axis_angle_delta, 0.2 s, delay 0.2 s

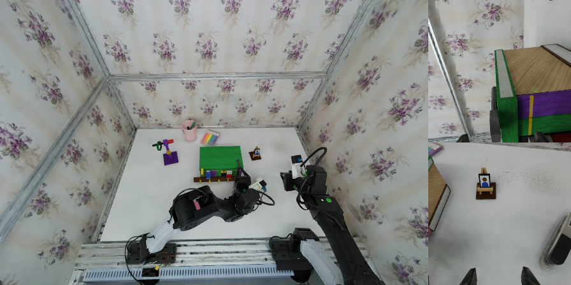R 277 -293 179, 80 11 -59, 13 -99 0, 43. L 323 -89 121, 100 6 -5, -5 5 -100, 55. Camera -118 48 884, 64 -2 -77, -2 -100 0

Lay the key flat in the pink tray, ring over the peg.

right position: 0.0 0.0 0.0; gripper: 4.4
left position: -2.9 1.6 0.7; rotation: -0.90 0.43 0.10 6.9; gripper: 5.6
